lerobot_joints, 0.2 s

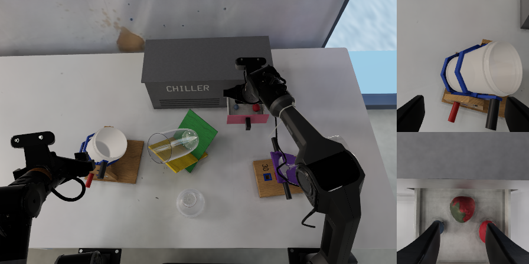R joints 24 119 -102 -8 56 25, 479 -142 135, 40 1 -92, 0 -100 -2, 42. L joints 6 49 -48 1 54 -1, 233 321 254, 63 11 -77, 13 -99 -4, 76. Camera 6 -18 852, 44 4 -90, 1 -100 -4
{"right_j1.pos": 24.1, "right_j2.pos": 119.2, "right_j3.pos": -101.8, "right_j4.pos": -8.0, "right_j5.pos": 55.5, "right_j6.pos": 25.1, "right_grip.pos": 42, "left_j1.pos": 6.1, "left_j2.pos": 48.8, "left_j3.pos": -48.4, "left_j4.pos": 1.0, "left_j5.pos": 54.4, "left_j6.pos": -1.5, "left_grip.pos": 76}

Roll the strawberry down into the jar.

{"right_j1.pos": 24.1, "right_j2.pos": 119.9, "right_j3.pos": -101.6, "right_j4.pos": -8.8, "right_j5.pos": 54.1, "right_j6.pos": 25.1, "right_grip.pos": 41, "left_j1.pos": 6.1, "left_j2.pos": 48.8, "left_j3.pos": -48.4, "left_j4.pos": 1.0, "left_j5.pos": 54.4, "left_j6.pos": -1.5, "left_grip.pos": 76}
